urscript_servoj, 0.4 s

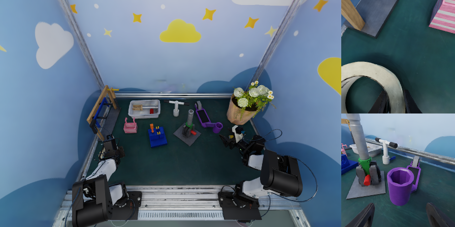R joints -21 84 17 51 -56 -16, 331 -283 137, 80 58 -14, 59 -81 4, 70. L joints 15 65 17 -2 -7 -6, 259 394 36, 60 28 -75, 41 -91 -2, 25. Camera -142 54 870, 65 0 -76, 0 -100 0
servoj([-0.3719, 1.4585, 0.2892, 0.8901, -0.9828, -0.2707]) # right
rq_move(65) # right
servoj([0.2645, 1.1317, 0.3017, -0.0336, -0.1153, -0.1032]) # left
rq_move(188) # left

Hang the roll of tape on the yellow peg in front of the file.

servoj([0.2592, 1.1245, 0.3043, -0.0688, -0.0970, -0.1083]) # left
rq_move(255) # left
